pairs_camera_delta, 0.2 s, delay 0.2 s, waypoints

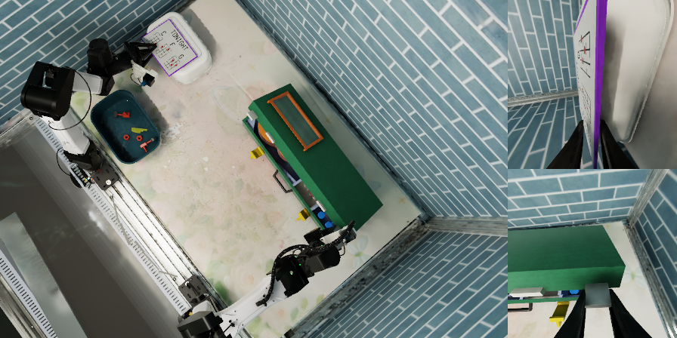R 241 186 1085, 63 -36 69, 56 83 -8, 28. L -343 -409 1260, 78 -50 38, -24 31 92, 23. Camera 1269, 0 -13 -99

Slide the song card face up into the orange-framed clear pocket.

R: position x=-35 y=+27 z=+67 rotation rx=-3.9 ry=-5.1 rz=-0.8 grip=-7 | L: position x=+0 y=+0 z=+0 rotation rx=-0.3 ry=-0.1 rz=+0.1 grip=+1
